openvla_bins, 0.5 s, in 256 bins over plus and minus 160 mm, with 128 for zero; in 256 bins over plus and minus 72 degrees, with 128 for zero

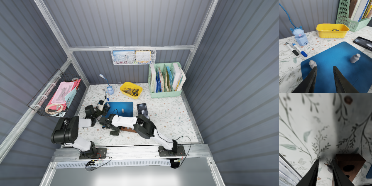R -191 341 857, 1 63 77, 18 -76 62, 30. L -304 131 943, 49 -39 78, 86 39 -34, 41. Camera 892, -1 -63 -77

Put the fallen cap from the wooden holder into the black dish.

133 131 126 128 128 128 85 128 128 128 128 128 128 113
